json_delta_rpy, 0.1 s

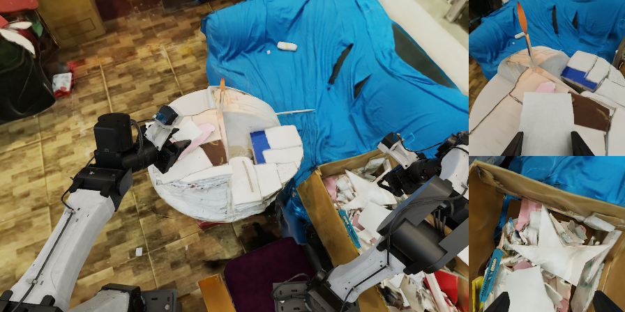R 287 -468 278, 29 21 -93, 53 -85 -2, 73. L 363 84 416, 61 -61 -50, -74 -67 -9, 41. Camera -10 -32 1044, 45 -1 -89, -5 -100 -1

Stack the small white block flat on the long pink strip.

{"right": {"position": {"x": 0.2, "y": -1.6, "z": -12.1}, "rotation": {"roll": -0.1, "pitch": -0.1, "yaw": -0.8}}, "left": {"position": {"x": 1.5, "y": 1.0, "z": -8.0}, "rotation": {"roll": -0.2, "pitch": -0.1, "yaw": 0.4}, "grip": 0.00}}
